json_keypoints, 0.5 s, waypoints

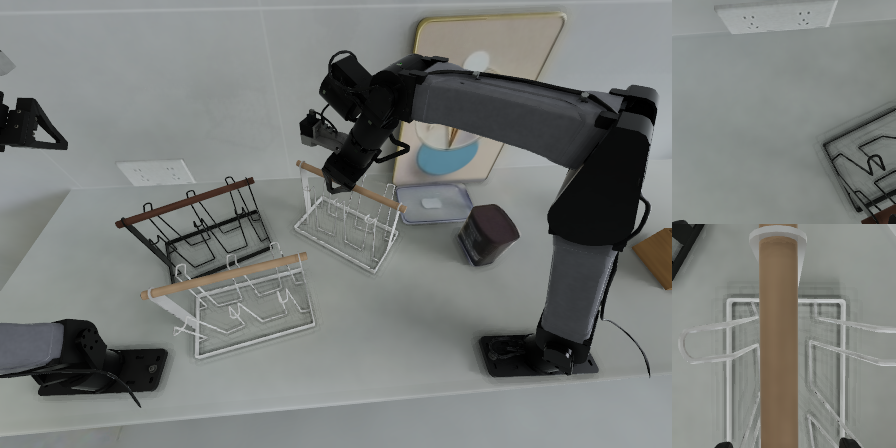R 320 -34 170, 22 33 -92, 84 -54 1, 49. L 272 447 311, 46 1 -89, 0 -100 -1, 92. Camera -87 -14 568, 59 -2 -81, -4 -100 0
{"right": {"points": [292.9, -73.4, 279.8, 290.7, -15.4, 169.3, 348.4, -52.4, 170.0]}, "left": {"points": [216.3, 446.1, 417.8, 272.0, 390.8, 311.1, 271.7, 502.8, 311.7]}}

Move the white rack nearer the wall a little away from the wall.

{"right": {"points": [293.1, -73.0, 278.7, 307.8, -26.4, 168.2, 331.0, -41.4, 168.5]}, "left": {"points": [216.3, 446.1, 417.8, 272.0, 390.8, 311.2, 271.7, 502.8, 311.7]}}
